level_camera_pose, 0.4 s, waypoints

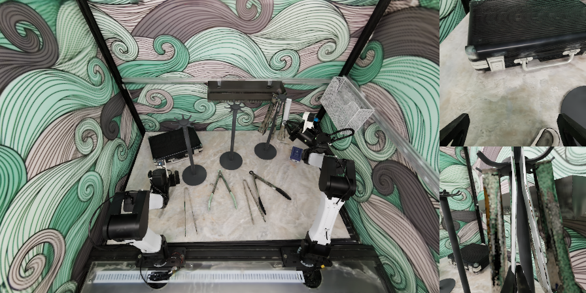R 327 597 666, -75 -26 60, 59 13 79, 2. L -284 823 506, -16 51 85, 98 1 18, 94. Camera 887, 0 76 65, 100 0 0
R582649416425474560559513579002 L429706377484551585598501518094

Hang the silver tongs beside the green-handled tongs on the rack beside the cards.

R582649416425474561560512579014
